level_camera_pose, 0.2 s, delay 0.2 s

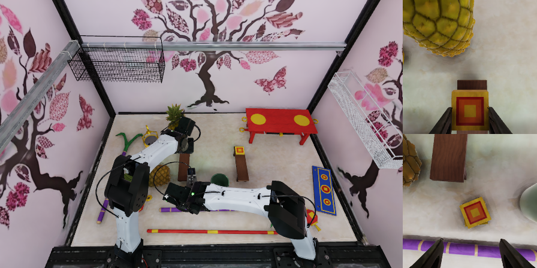R -35 807 332, -7 87 49, 99 3 10, 68. L -81 787 562, 0 87 50, 100 0 0, 42. Camera 880, 0 77 63, 100 0 0
R491702333493587549599503510068 L480697391500587550600500500042

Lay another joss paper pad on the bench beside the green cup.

R492705335495587549600500510068 L480697391500587550600500500037
